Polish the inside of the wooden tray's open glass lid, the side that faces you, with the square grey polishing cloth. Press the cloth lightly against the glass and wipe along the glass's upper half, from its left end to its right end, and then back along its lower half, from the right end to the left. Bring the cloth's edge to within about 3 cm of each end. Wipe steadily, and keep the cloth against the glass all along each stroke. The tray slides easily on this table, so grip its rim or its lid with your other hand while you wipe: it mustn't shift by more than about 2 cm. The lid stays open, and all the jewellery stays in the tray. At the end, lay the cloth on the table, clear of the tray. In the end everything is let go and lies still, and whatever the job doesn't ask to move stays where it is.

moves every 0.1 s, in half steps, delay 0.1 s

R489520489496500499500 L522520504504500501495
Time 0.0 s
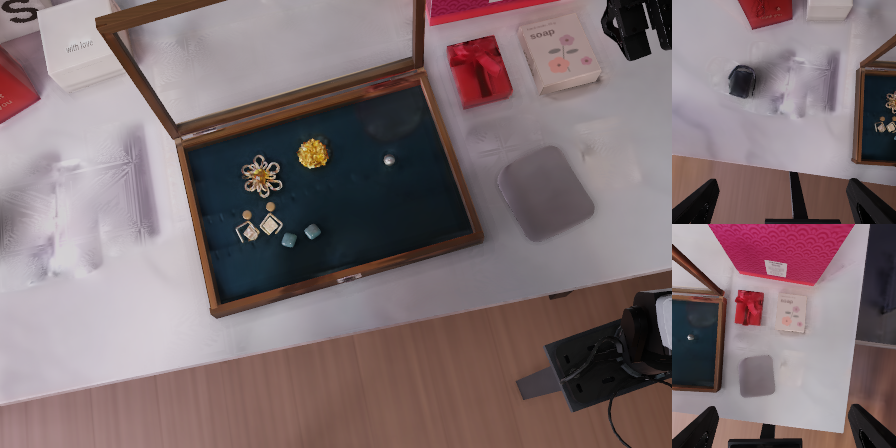C572 R558641345488589545594496532094 L389642288486590541595501531095

R479540480492498498500 L543538508506502502495
R461574462483498493490 L575564513513502504487
R449586453482498491490 L592568521525500507490
R444598449478498490487 L598574529535496510485
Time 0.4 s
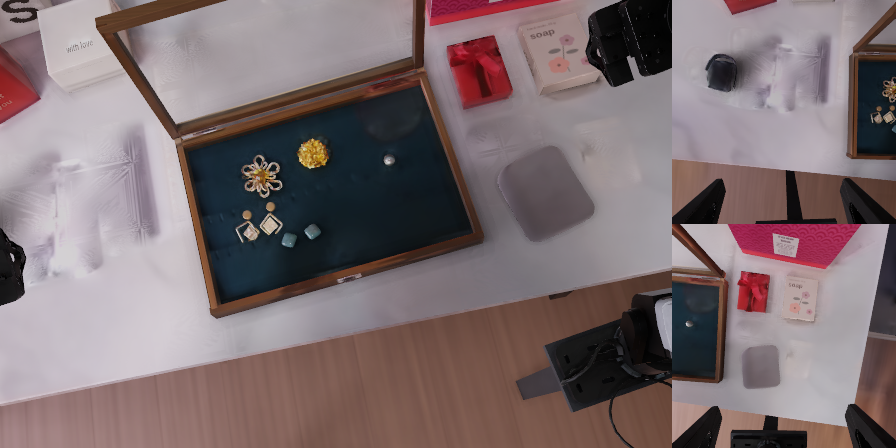C572 R553652339490593534593497537085 L402655287490591541597500524081

R446602450474502489492 L593572538543492510489
R447604452472504488488 L588570548547488511484
R445608451470504488491 L587568551549486510489
R448618456470504488484 L586566555550484508484
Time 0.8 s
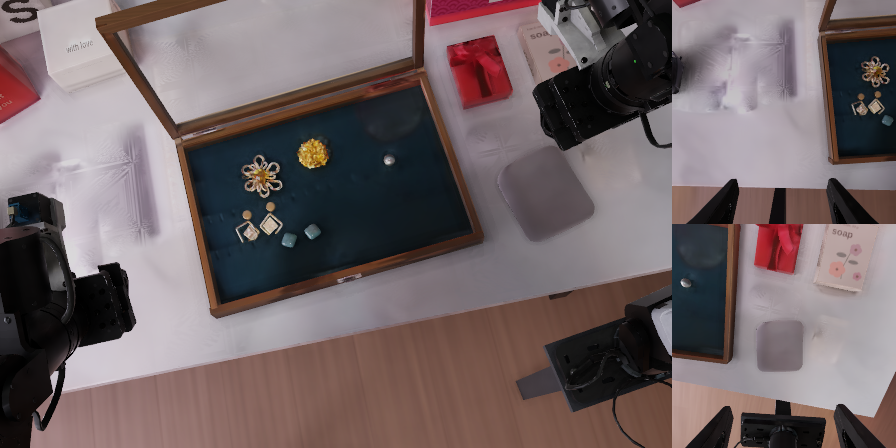C572 R543670328496599516591497542070 L422674288489585551599503517061

R453624460470504488488 L584566557551480504489
R462626471479506492479 L564574561548478501484
R468626481487506494485 L548584565542478497489
R477608494496506501483 L520572564535478495489
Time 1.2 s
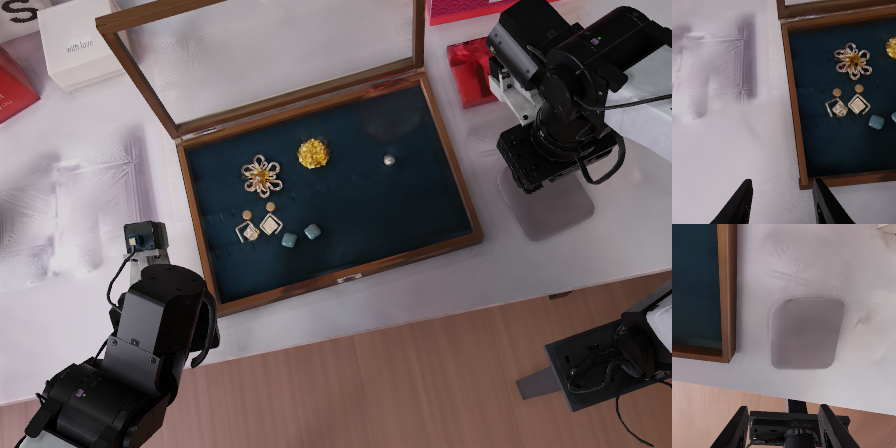C572 R538689321503600501590497543048 L435691291485579560599506516043

R480588505503504503490 L509550563533484493495
R482550512507502506495 L507508556532488490500
R482522512507502506500 L507484543527492491500
R485506508505500505500 L503472532521494493500
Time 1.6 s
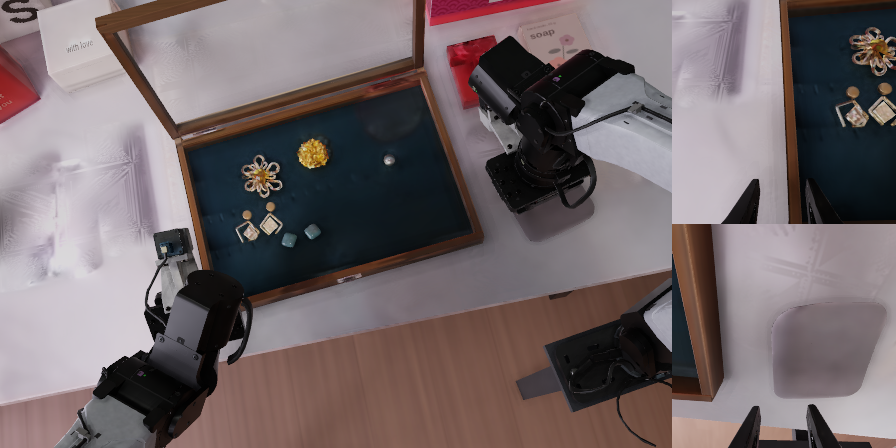C572 R537702321504600500591497541035 L437703296483573566598504521035

R491504502 L500478521515494498500
R495504496 L496484513511494499500
R498504493 L495488509508494500500
R498504491 L496492507504496499500
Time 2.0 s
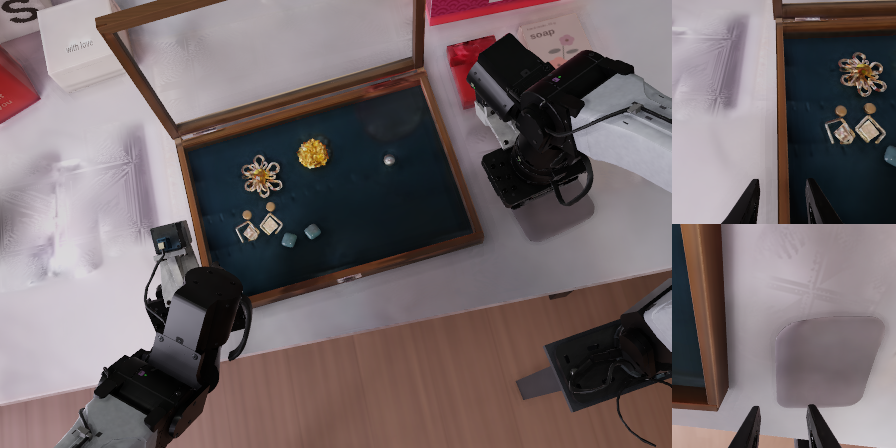C572 R536702322502600502591497541035 L437701298483570569597501523035

R500504492 L497494503
R502504494
hold
hold
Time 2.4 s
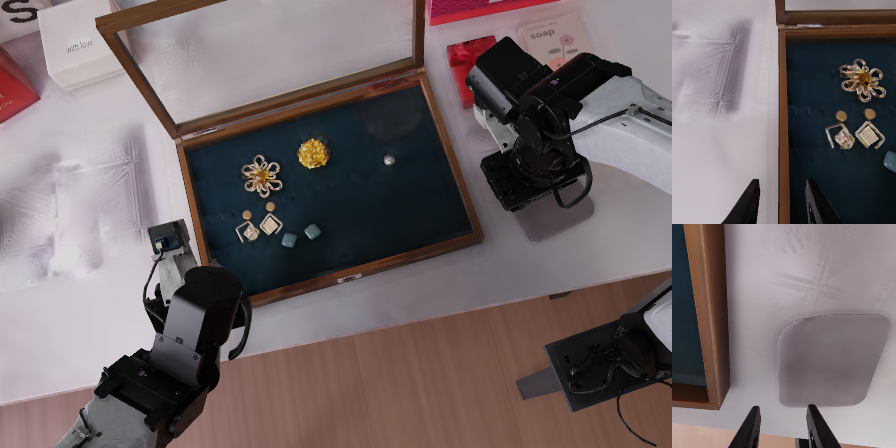C572 R536702321502600501591498541035 L437701299482570570597501524035

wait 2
R501518498 L500520500502498501500
R503536497499502498500 L502544501
R501548496 L502558499
R498548501 L504560495
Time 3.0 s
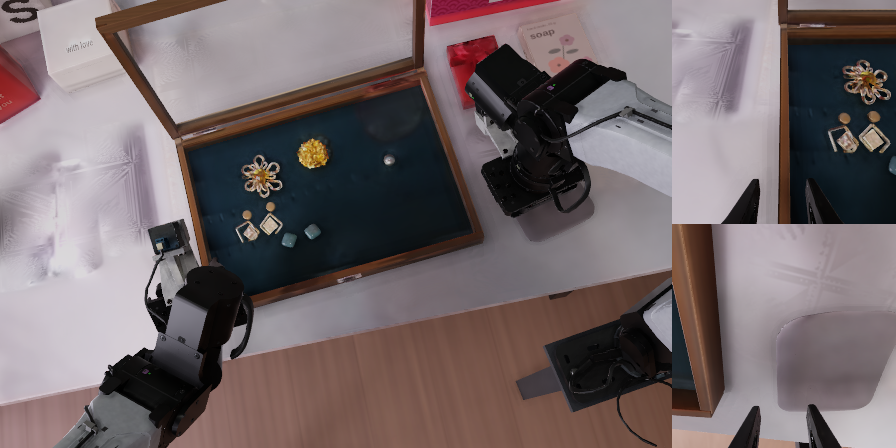C572 R537706320504600499591497541035 L436704299481569569597501525035

R493540509 L506530502
R492532512505500504500 L509510507507502498500
R492518514505500504500 L508502502505502497500
R492508512505500504500 L505506497
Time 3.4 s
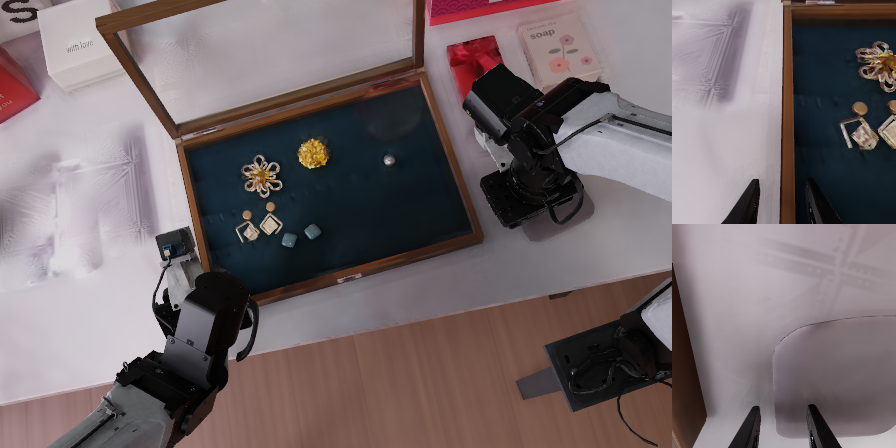C572 R537713319505600498591497541035 L436709299481569570597501526035

R492502512505500504500 L502510492
R493502510 L503512490
R493502510 L502512492
R495502509 L501508496499502502495
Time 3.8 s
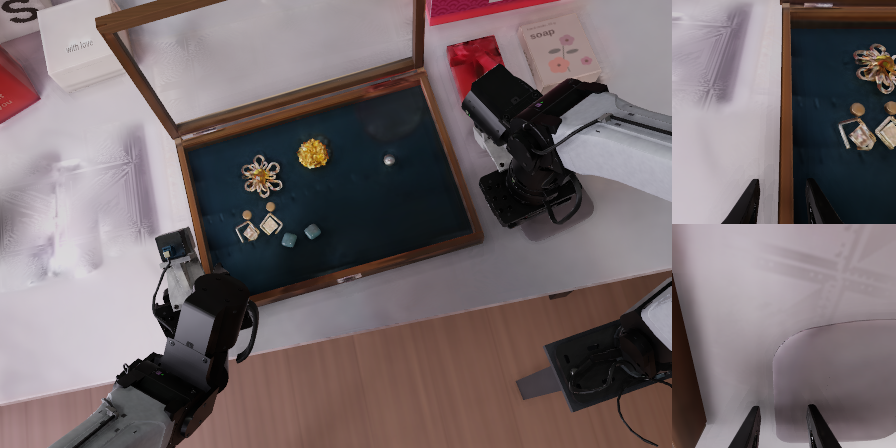C572 R537713319504600498591497541035 L436709299481568570597500526035

R495502509 L501504498499500502495
R496502507
R496502505504500501495 L499502498
R498502506 L499504498
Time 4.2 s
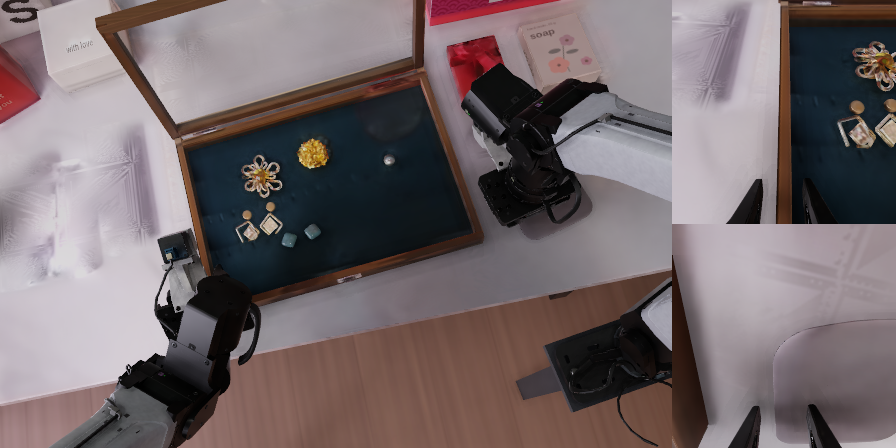C572 R536713320504600499591497540034 L436709299481568571597500526031

R497502503 L499504498
L499504498
L499502498
hold
L499502498
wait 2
L499504498
L499502498
R498500501499498502470 L501502498498502499470
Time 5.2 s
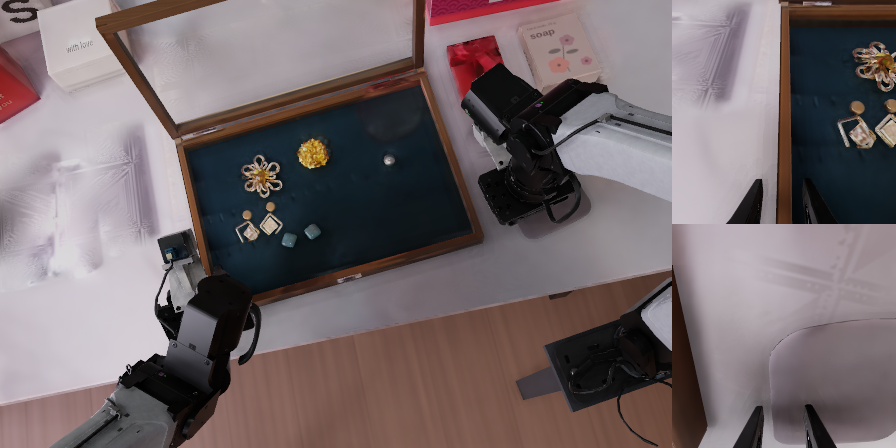C572 R536713320504600500592497540030 L436709299481568571597500526031

R498500501499498502470 L501502498498502499470
R498502499499498502488 L501502496498502499488
R503502497498500499492 L503502497498502499492
R503502497498500499492 L503502497498502499492
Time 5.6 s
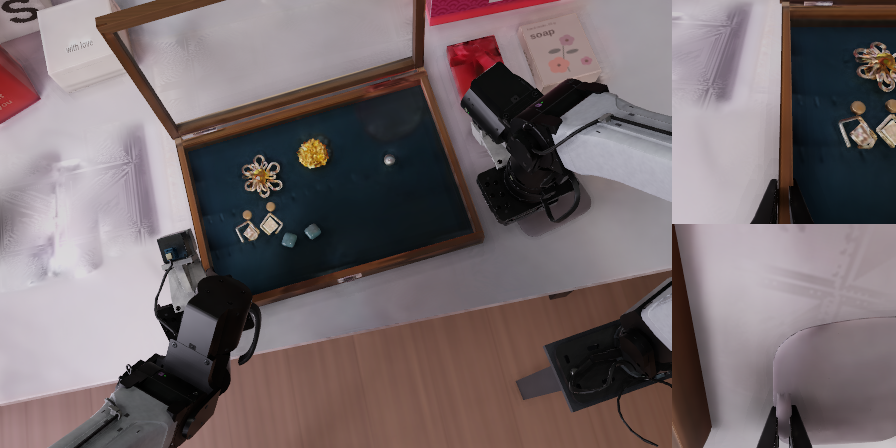C572 R536713321503600501592497540008 L436709299481568571597500526010

R503502497498500499492 L502502499498502499492
hold
L501502498
L503502497
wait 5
R506472500498504499492
R510442501498508499492
R515392504506526502492
R518346511515546506492
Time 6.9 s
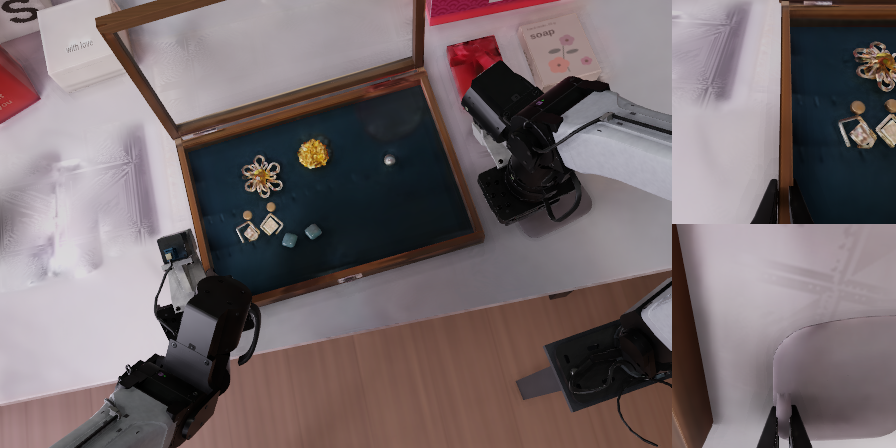C572 R536711320503600500592498539008 L436709299481568571597500526010

R519326514528562512492
R526330505531574515492
R512354501533578517492
R494368507533582522492
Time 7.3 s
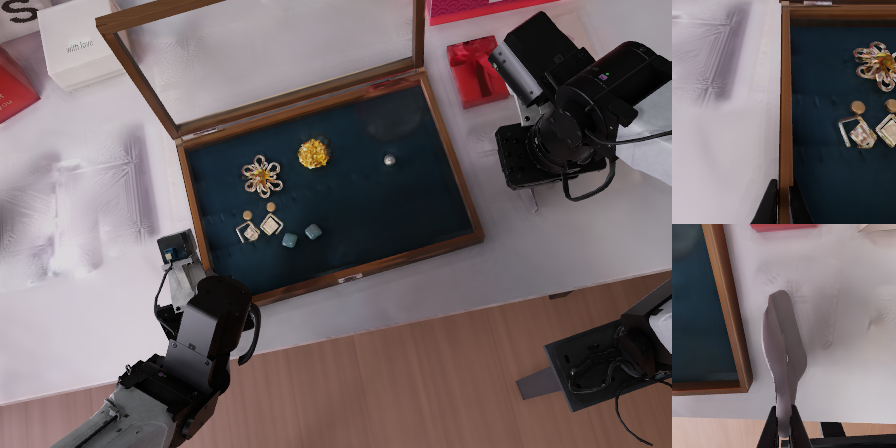C572 R536686324494599516599504514008 L436709299481568571597500526010

R457392519538580529492
R436408528542582535492
R421430538546582544492
R411436550550582551492
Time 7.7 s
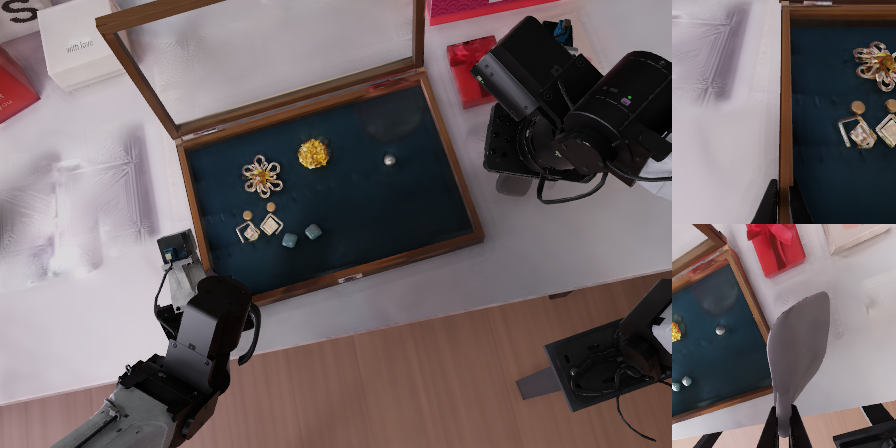C572 R526673324490593536596518480008 L436709299481568571597500526010

R402440560554582561493
R399444563555580565493
R397444565555574571493
R397442565556570576492
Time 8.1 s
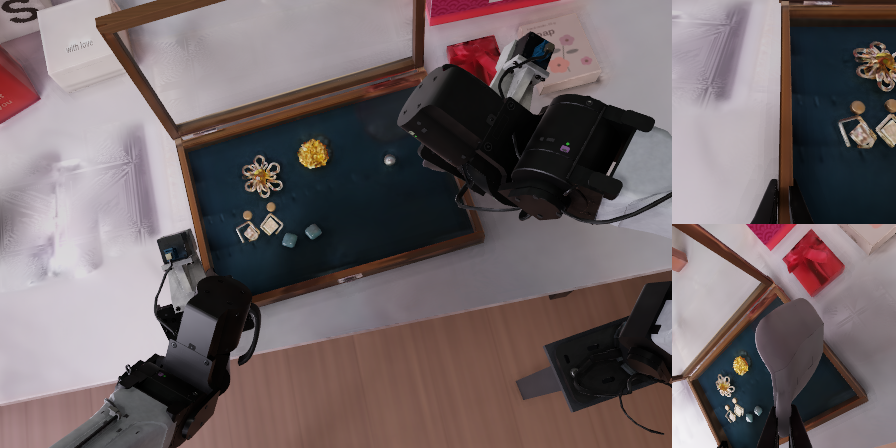C572 R512670329484582555582543461008 L436709299481568571597500526010

R391438563560558575493
R385432561563546572493
R379426560564542576493
R375418561564540582492
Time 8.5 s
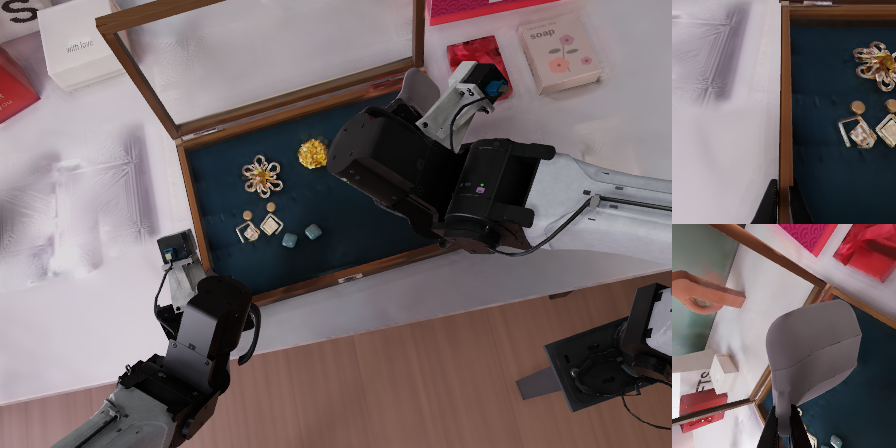C572 R493669335478560576557572460008 L437709299481568571597500526010

R363412559562536590492
R355406559560530596492
R350400560558522581492
R347384559558514568492
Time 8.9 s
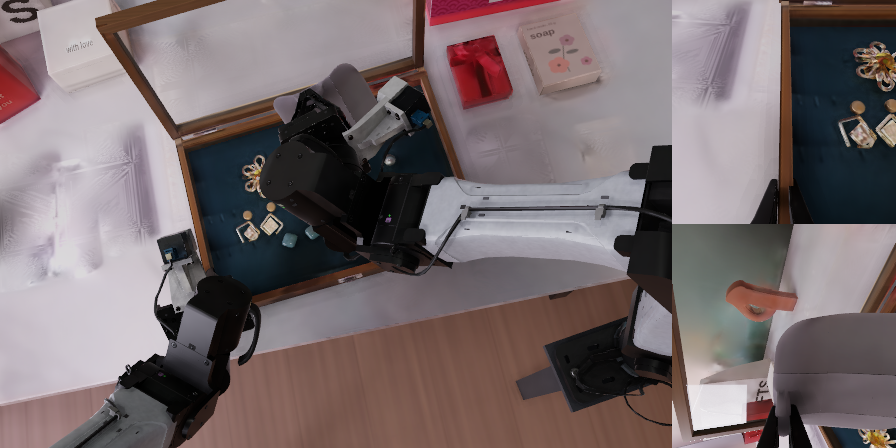C572 R467670345473528592524595479008 L437709299481568571597500526010

R367380552544512550492
R390394544530510535492
R417414537516508523492
R430440534511506513492
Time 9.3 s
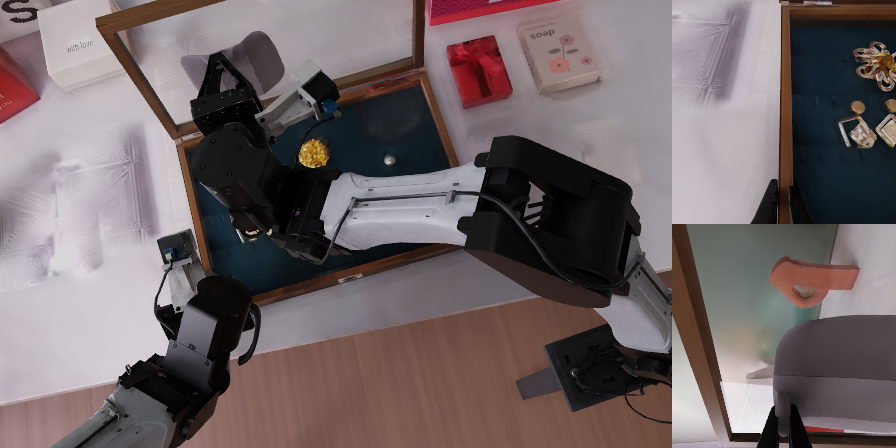C572 R448661352471508595507600494008 L437709299481568571597500526010

R460466524505506505492
R484484514502506499493
R500486508
R504480507
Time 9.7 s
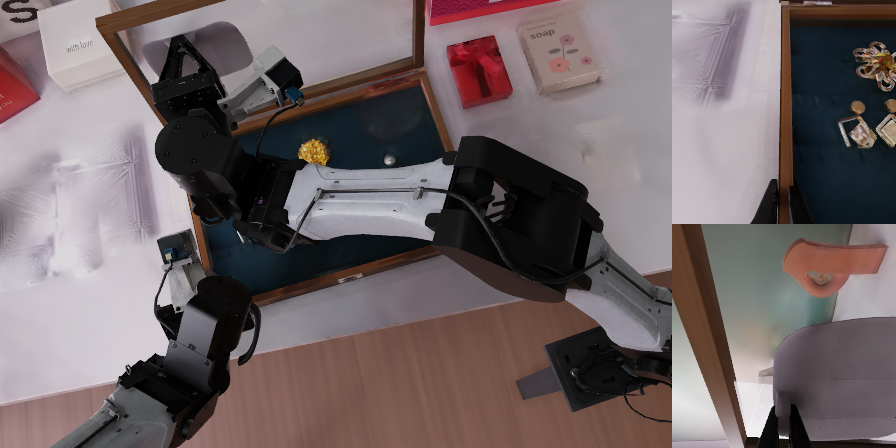C572 R440658354471504596503600497008 L437709299481568571597500526010

R504478507
R502478507501506502492
R503480505
R501488504
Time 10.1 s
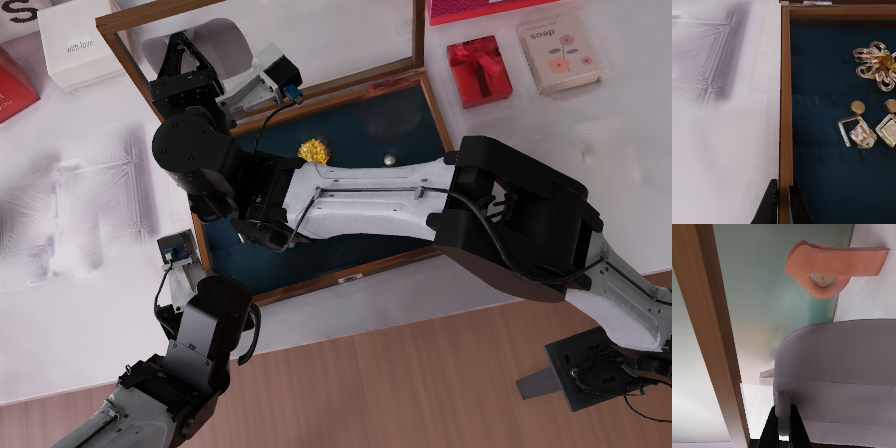C572 R440656355472504596503600497008 L437709299481568571597500526010

hold
hold
hold
hold
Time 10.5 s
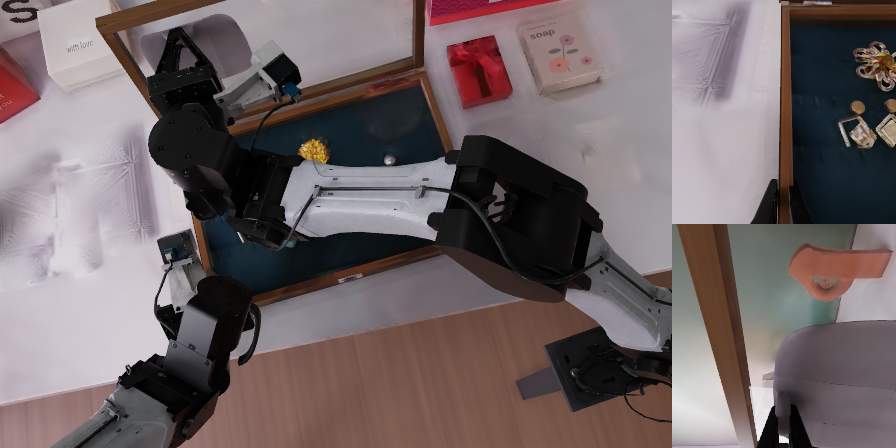C572 R440655355474503596503600497008 L437709299481568571597500526010

hold
hold
hold
hold
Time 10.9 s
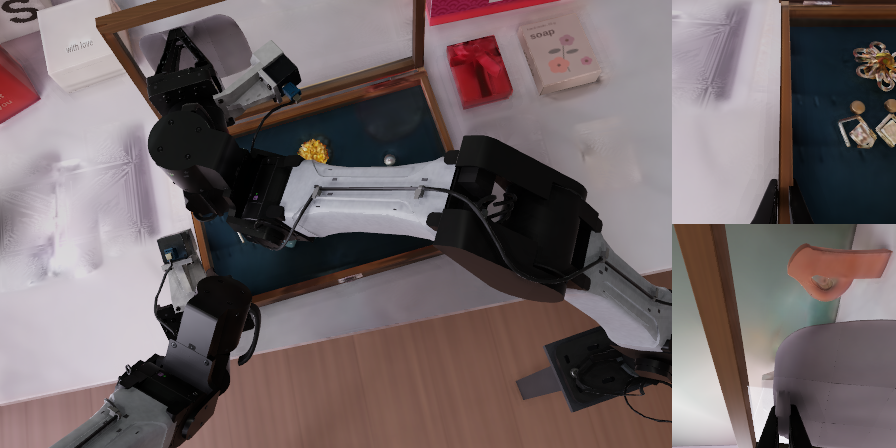C572 R440655355474503596503600497008 L437709299481568571597500526010

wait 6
R498498506
R498498508
R497500510
R499502512
R499502512
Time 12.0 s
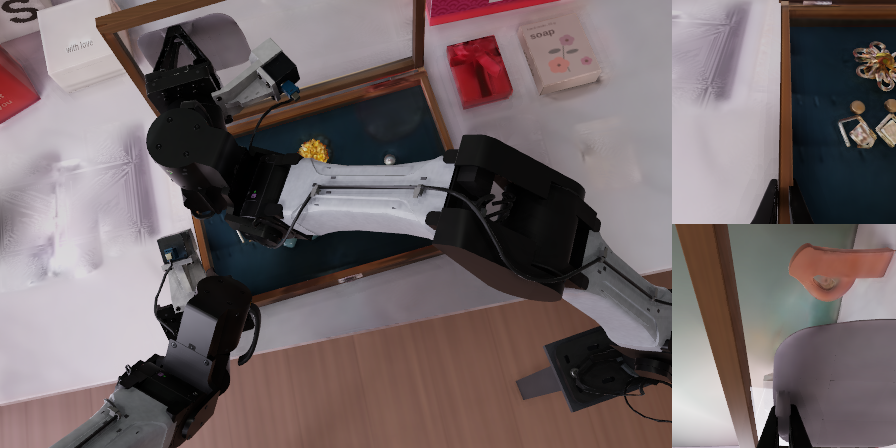C572 R440655356474503597502600497008 L437709299481568571597500526009

R506502514
R514500516
R533500522
R553498527
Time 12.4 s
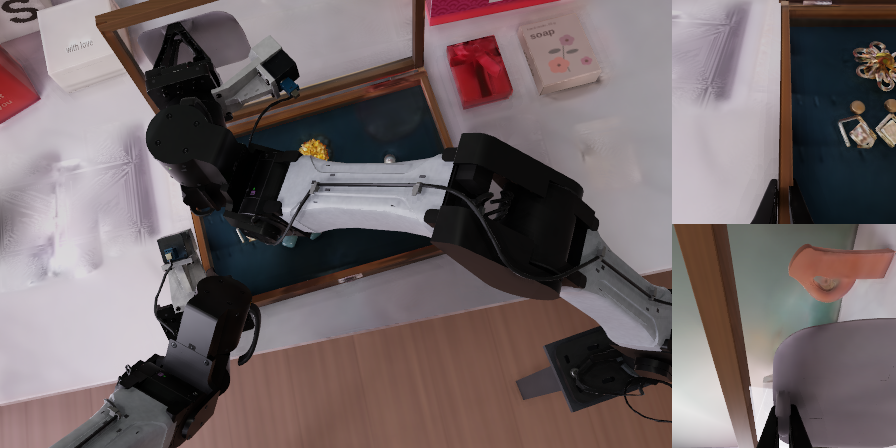C572 R440655357474503596502600497008 L437709299481568571597500526010

R574494533
R587474537
R596460541504502509492
R600456543503502511492
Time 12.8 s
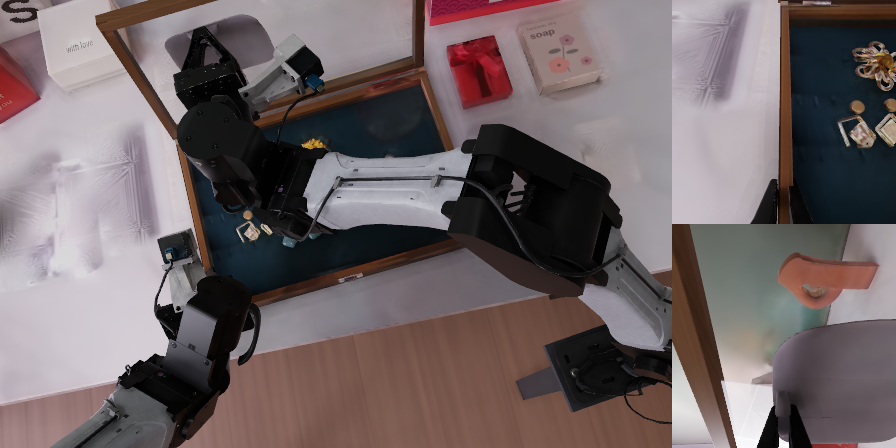C572 R448659359471507596507600495008 L437709299482568571597500525010

R602456543505504512492
R602460543505504512493
R603464541505504512492
R605466542505504512493
